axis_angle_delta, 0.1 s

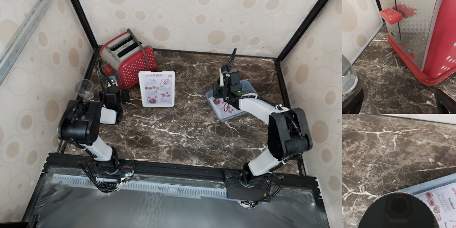R 415 -171 108, 70 12 -70, 17 -98 1, 48. L 370 363 72, 83 35 -43, 31 -94 -17, 93. Camera -169 32 897, 46 3 -89, 9 -100 1

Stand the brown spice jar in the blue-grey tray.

right position: -3.8 -2.6 0.7; rotation: 0.17 -0.53 0.83 6.4; gripper: 0.6
left position: 0.0 0.0 0.0
